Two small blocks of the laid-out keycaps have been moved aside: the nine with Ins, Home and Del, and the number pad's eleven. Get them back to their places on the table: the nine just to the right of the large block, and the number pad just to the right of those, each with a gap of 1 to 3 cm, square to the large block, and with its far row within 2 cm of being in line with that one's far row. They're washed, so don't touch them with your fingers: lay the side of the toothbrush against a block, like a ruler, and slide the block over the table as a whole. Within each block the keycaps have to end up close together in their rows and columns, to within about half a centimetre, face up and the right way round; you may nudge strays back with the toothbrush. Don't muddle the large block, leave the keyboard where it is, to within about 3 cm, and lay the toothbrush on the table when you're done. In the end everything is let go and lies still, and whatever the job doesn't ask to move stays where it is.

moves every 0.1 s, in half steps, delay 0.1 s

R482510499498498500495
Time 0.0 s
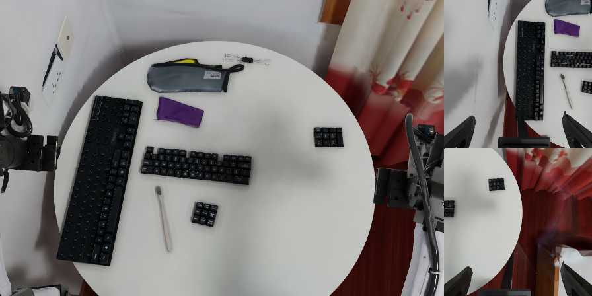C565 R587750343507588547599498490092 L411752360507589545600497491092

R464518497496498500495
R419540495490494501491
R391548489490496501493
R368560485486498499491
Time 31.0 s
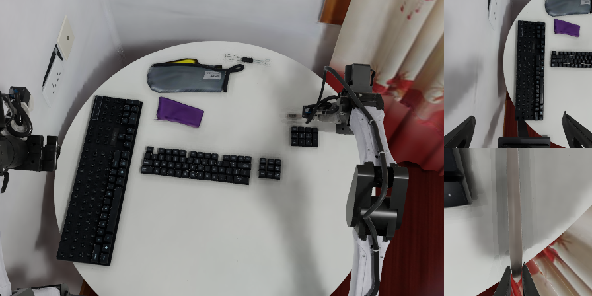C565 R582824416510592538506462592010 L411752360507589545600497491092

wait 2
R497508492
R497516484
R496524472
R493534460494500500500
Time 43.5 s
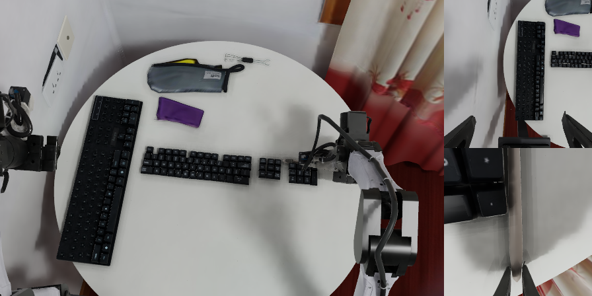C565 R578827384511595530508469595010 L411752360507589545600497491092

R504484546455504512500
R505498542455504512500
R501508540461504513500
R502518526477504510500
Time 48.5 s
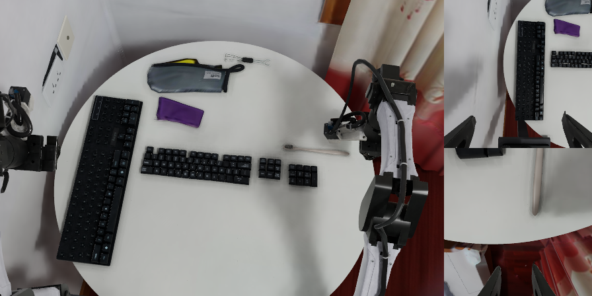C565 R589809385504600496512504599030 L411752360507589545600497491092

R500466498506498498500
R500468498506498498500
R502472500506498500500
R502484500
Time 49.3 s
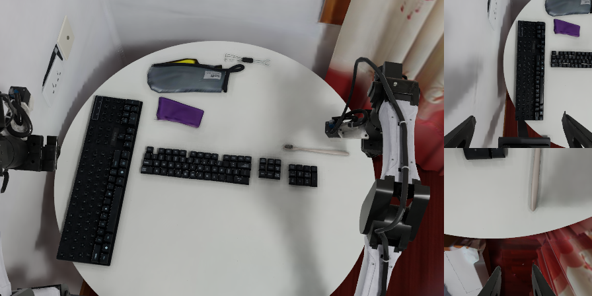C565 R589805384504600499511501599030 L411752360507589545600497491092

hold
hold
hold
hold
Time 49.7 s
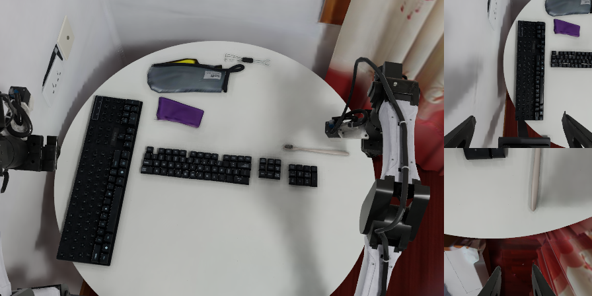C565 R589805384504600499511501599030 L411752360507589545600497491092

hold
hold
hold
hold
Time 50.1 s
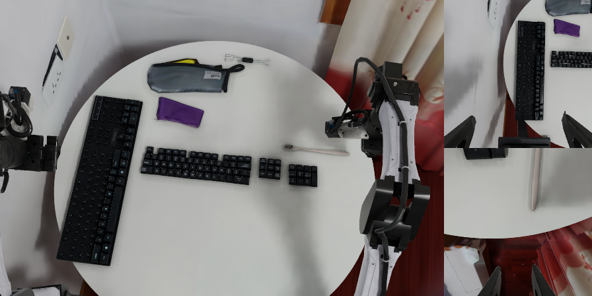C565 R589805384504600499511501599030 L411752360507589545600497491092

hold
hold
hold
hold
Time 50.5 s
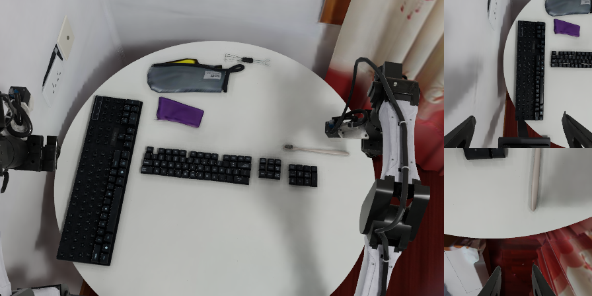C565 R589805384504600499511501599030 L411752360507589545600497491092

done
